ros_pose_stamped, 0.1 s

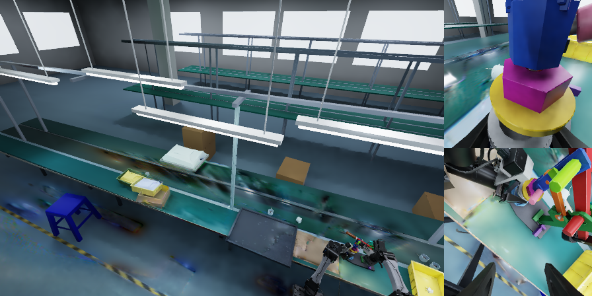R 271 -179 240, 44 3 -90, 61 -74 28, 60. L 424 -140 71, 43 -89 -15, -90 -44 0, 60. Camera -861 589 1754, 80 25 -54, 30 -95 0
right_pose: {position: {x: 0.2713, y: -0.1789, z: 0.2402}, orientation: {x: 0.906, y: 0.356, z: 0.217, w: 0.071}}
right_gripper: {position: 0.0604}
left_pose: {position: {x: 0.4239, y: -0.1402, z: 0.0710}, orientation: {x: 0.642, y: -0.402, z: 0.552, w: 0.348}}
left_gripper: {position: 0.0598}

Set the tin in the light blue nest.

right_gripper: {position: 0.0601}
left_pose: {position: {x: 0.4228, y: -0.1405, z: 0.0654}, orientation: {x: 0.639, y: -0.407, z: 0.552, w: 0.347}}
left_gripper: {position: 0.0187}
